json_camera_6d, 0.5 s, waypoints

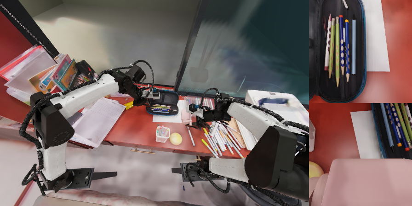R 192 90 581, -72 22 65, 22 -82 52, 75. L -35 5 592, 53 48 70, -10 85 -51, 16. Camera 637, 4 -55 -83
{"right": {"position": [0.192, 0.090, 0.581], "rotation": [-0.655, -0.519, -0.549, 0.217, -0.825, 0.522], "gripper": 0.075}, "left": {"position": [-0.035, 0.005, 0.592], "rotation": [0.842, -0.200, -0.501, -0.102, 0.854, -0.511], "gripper": 0.016}}

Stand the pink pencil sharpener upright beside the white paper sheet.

{"right": {"position": [0.177, 0.089, 0.589], "rotation": [-0.296, -0.612, -0.733, 0.295, -0.789, 0.539], "gripper": 0.062}, "left": {"position": [-0.035, 0.005, 0.592], "rotation": [0.842, -0.200, -0.501, -0.102, 0.854, -0.511], "gripper": 0.016}}
